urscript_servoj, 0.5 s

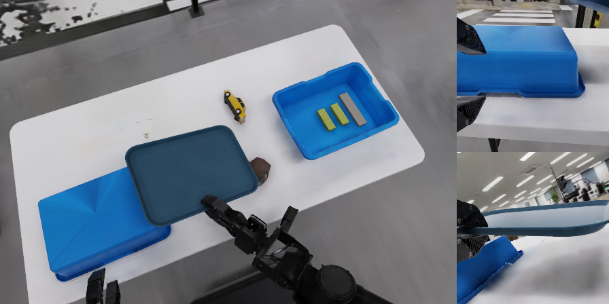R joints 16 -14 38 -98 -114 -4 11, 374 53 113, 83 53 -15, -34 27 -90, 9. L joints 51 20 13 -118 -64 -4 -8, 294 343 76, 84 -4 -54, -54 -4 -84, 54. Camera 237 48 817, 33 -12 -94, -35 -94 0
servoj([0.2775, -0.2512, 0.6603, -1.7140, -1.9951, -0.0643, 0.1841]) # right
rq_move(234) # right
servoj([0.8902, 0.3505, 0.2231, -2.0610, -1.1174, -0.0626, -0.1447]) # left
rq_move(124) # left

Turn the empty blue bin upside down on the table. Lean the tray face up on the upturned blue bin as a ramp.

servoj([0.2262, -0.2631, 0.7363, -1.6801, -2.0372, -0.1183, 0.2212]) # right
rq_move(255) # right
servoj([1.0167, 0.2762, 0.1415, -2.3137, -1.2498, 0.1483, -0.2437]) # left
rq_move(87) # left
